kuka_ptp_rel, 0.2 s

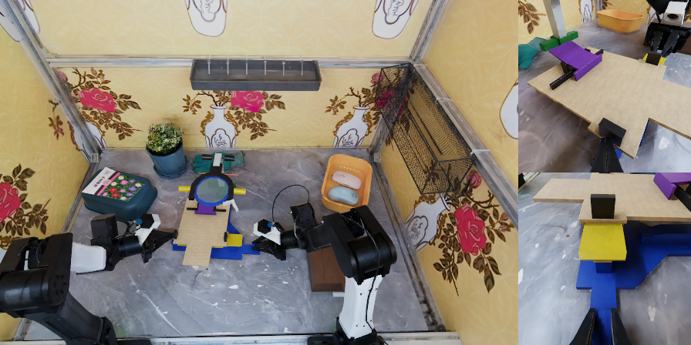R joints 16 110 41 13 -58 -51, 294 -74 35, 6 89 -45, 100 -7 0, 14. L joints 7 96 25 25 63 41, 307 192 79, 43 -84 -32, -89 -46 1, 0. Camera -133 -62 902, 64 -2 -76, -2 -100 1

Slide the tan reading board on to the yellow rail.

R: GRIP(5.3)
L: PTP_REL {A1 -0.05, A2 0.13, A3 0.06, A4 -0.06, A5 -0.21, A6 0.20}
